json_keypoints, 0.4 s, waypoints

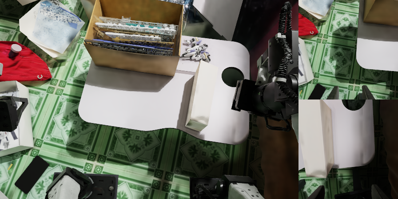R 225 -231 223, 23 -3 -97, -23 -97 -2, 59. L 200 329 261, 60 -7 -80, -4 -100 6, 29. Camera 56 -2 729, 32 3 -95, 3 -100 -2
{"right": {"points": [197.9, -226.6, 339.5, 234.5, -192.4, 223.6, 216.2, -269.0, 222.0]}, "left": {"points": [128.0, 337.3, 356.6, 198.6, 304.6, 262.0, 200.5, 353.7, 259.3]}}

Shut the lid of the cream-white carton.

{"right": {"points": [187.2, -232.6, 340.8, 226.0, -195.5, 226.3, 209.7, -273.4, 223.2]}, "left": {"points": [127.8, 337.0, 356.5, 198.4, 303.8, 261.9, 200.3, 354.0, 259.1]}}
